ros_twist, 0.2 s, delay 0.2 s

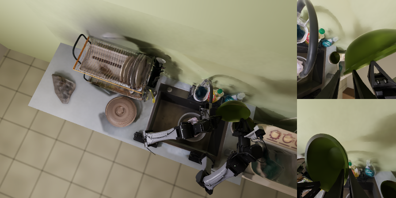R 269 -242 533, 97 21 -10, 17 -93 -33, 11. L 254 -121 483, 67 -65 -36, -7 -53 84, 31. Camera -6 209 1535, 21 7 -97, 33 -94 0

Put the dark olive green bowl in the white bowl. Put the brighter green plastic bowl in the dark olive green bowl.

right_twist: {linear: {x: 0.016, y: -0.009, z: -0.013}, angular: {x: 0.03, y: 0.05, z: 0.00}}
right_gripper: {position: 0.000}
left_twist: {linear: {x: 0.000, y: 0.000, z: 0.000}, angular: {x: 0.00, y: 0.00, z: 0.00}}
left_gripper: {position: 0.032}
